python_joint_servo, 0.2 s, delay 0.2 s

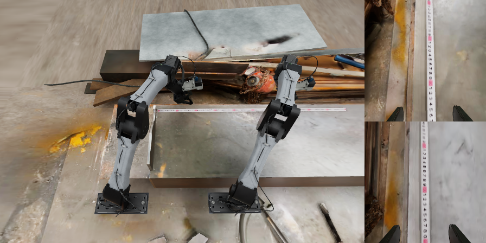R joints -25 146 140 -69 32 60, 459 -540 103, -1 -58 -81, -100 0 2, 53. L joints -22 140 128 -62 36 62, 460 -58 105, 0 -63 -78, -100 -1 1, 53. Camera -97 -7 871, 49 -1 -87, -1 -100 1
right.servo_j([-0.431, 2.541, 2.451, -1.204, 0.564, 1.056])
right.gripper.move(0.053)
left.servo_j([-0.377, 2.440, 2.232, -1.074, 0.625, 1.086])
left.gripper.move(0.053)

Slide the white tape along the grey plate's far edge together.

right.servo_j([-0.432, 2.556, 2.474, -1.217, 0.561, 1.053])
right.gripper.move(0.054)
left.servo_j([-0.376, 2.449, 2.237, -1.082, 0.624, 1.085])
